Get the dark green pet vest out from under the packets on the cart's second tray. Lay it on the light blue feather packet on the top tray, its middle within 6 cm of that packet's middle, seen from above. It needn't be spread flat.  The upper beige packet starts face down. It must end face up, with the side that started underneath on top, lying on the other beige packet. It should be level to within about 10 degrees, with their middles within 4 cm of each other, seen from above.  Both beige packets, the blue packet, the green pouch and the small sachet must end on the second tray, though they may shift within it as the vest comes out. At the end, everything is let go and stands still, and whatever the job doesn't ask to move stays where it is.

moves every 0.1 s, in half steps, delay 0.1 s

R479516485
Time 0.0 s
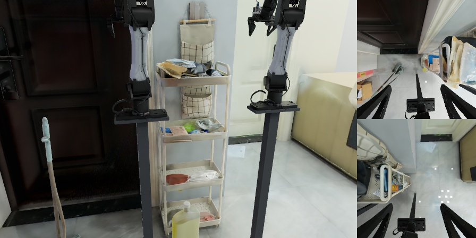C520 R602513594490588546598501519095 L440515559494589544598497520095

R460532469500502500500
R444542455500504498500
R462522467502506498500
R467520472506510499500
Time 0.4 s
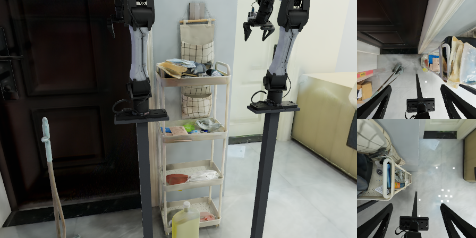C520 R593520588488589543597501523095 L440515559494589544598497520095

R465528474506512499500
R453544461504508499500
R469526473506510501500
R474524478508512502500
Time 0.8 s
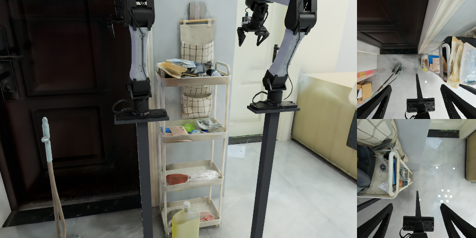C520 R586525582489590543597501524095 L440515559494589544598497520095

R466530476510512502500
R452544465508508502500
R471530475508510502500
R475528482509512504500
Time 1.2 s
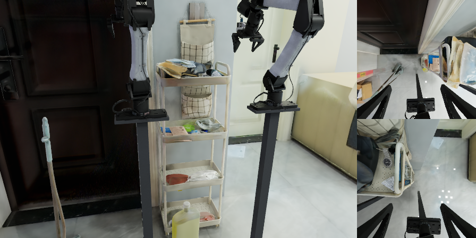C520 R579532576488589544597500525095 L440515559494589544598497520095

R469532481511512505500
R457546470511508505500
R471530481509510504500
R474530486511514506500
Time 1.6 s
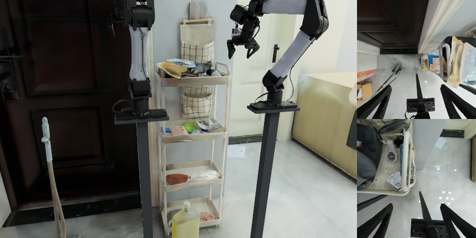C520 R572539570487588545596501527095 L440515559494589544598497520095

R468534485511514506500
R458550475511510506500
R472536486509510506500
R473536490511514506500
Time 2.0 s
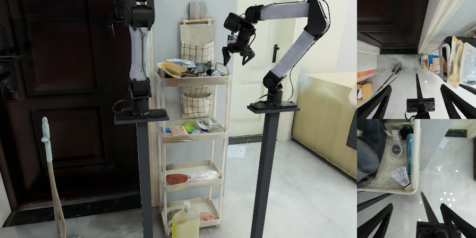C520 R566547565486587546596502527095 L440515559494589544598497520095

R468540489513514507500
R458556477511510505500
R472540488509510504500
R473536492511512505500
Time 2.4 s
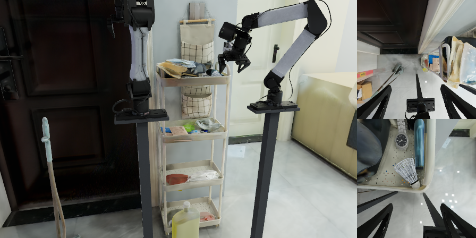C520 R561556560485586548596502527095 L440515559494589544598497520095

R470538489515512507500
R462556477515510505500
R474544486511510505500
R473540492515512507500
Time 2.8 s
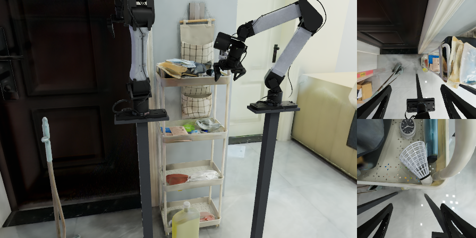C520 R555564555485585550596502526095 L440515559494589544598497520095

R465540490516512510500
R459556481519508508500
R473540490515508507500
R471538494516510510500
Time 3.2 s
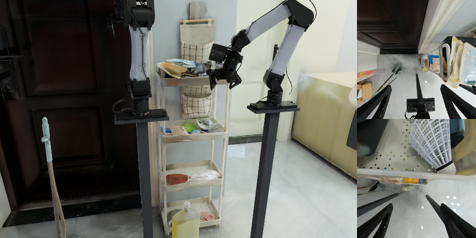C520 R550574551484583553597502526095 L440515559494589544598497520095

R462538494520508513500
R456558484520506511500
R473542492517506508500
R468538497518508512500
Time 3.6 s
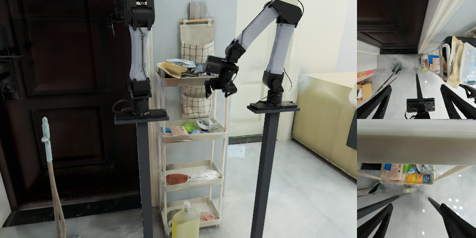C520 R544583547483580557597503526095 L440515559494589544598497520095

R459540499517506514500
R456558495520504511500
R468540497516504510500
R463536502515504514500
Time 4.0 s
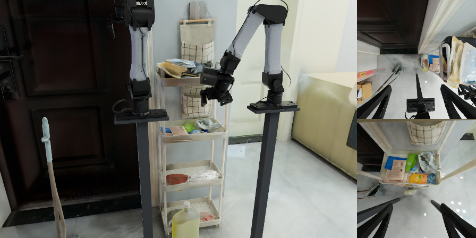C520 R539592545481577561597504525095 L440515559494589544598497520095

R452538506517504516500
R447556507518504512500
R456538505516502510500
R450532514513502513500
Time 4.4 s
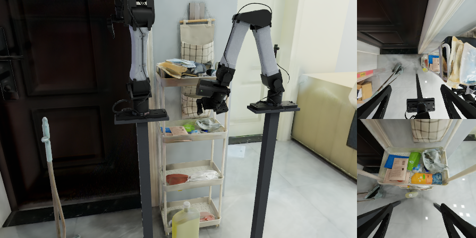C520 R534603544479574563597505525095 L440515559494589544598497520095

R444532523513504515500
R438550530514504511500
R458538526513502505500
R459530540513502505500
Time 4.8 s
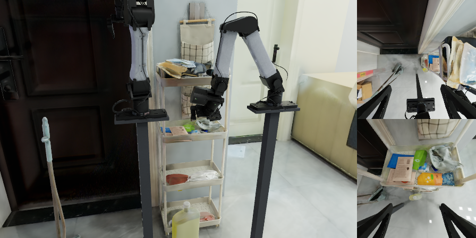C520 R526611545475572565596511525095 L440515559494589544598497520095

R454528549511502505500
R446538560512504503500
R463530547510502500500
R465528548508500500500
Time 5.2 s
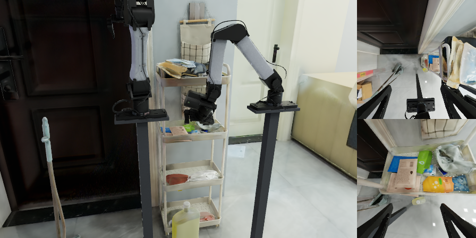C520 R519617551474570566596514523095 L440515559494589544598497520095

R466530554
R458538562504500499500
R470534551
R477530540500496498500
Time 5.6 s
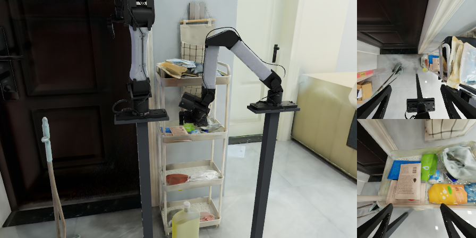C520 R513622560474569568596516521095 L440515559494589544598497520095

R481526533
R481528533498496498500
R485526533
R490522527498498498500
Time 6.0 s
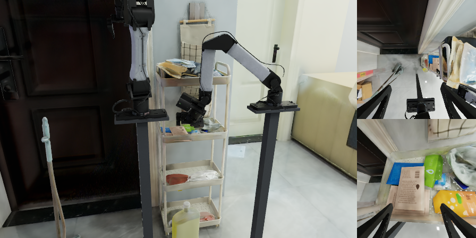C520 R509625566472569567596518522095 L440515559494589544598497520095

R491520521
R494520517
R496520518
R498520518499498496500
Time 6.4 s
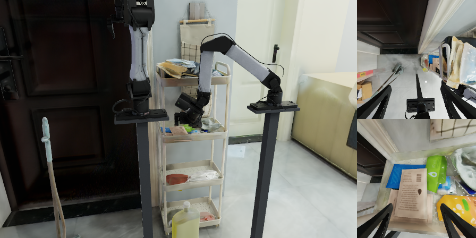C520 R507627568471569566596519522095 L440515559494589544598497520095

R498520518
R501516515
R502514509
R503512505
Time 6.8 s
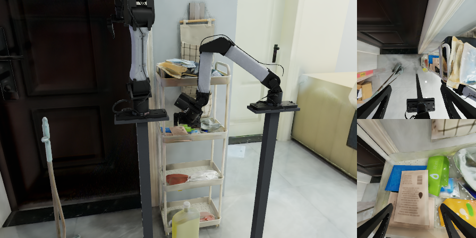C520 R506628570471570565596519522095 L440515559494589544598497520095

R505512505
R505512505
R505512505
R505510505
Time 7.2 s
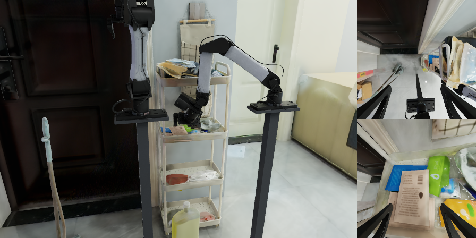C520 R506629570471570565596519523095 L440515559494589544598497520095

R505506503
R503502503
hold
hold
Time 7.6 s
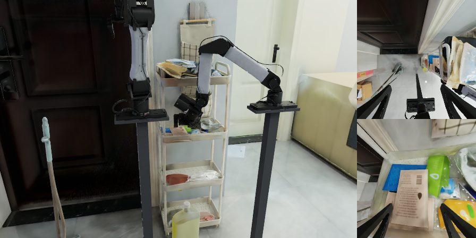C520 R506629570471570565596518523095 L440515559494589544598497520095

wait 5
R495504503
R489508506500504498500
R484512509
R484512509500506498500
R494514507500506498500
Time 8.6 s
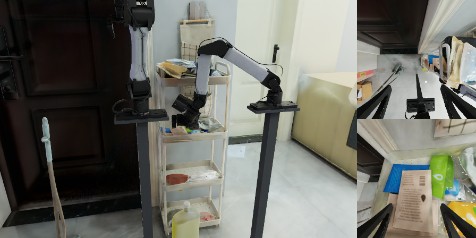C520 R503631571472570565596517523095 L440515559494589544598497520095

R501518504
R507520504
R507520504
R501514504
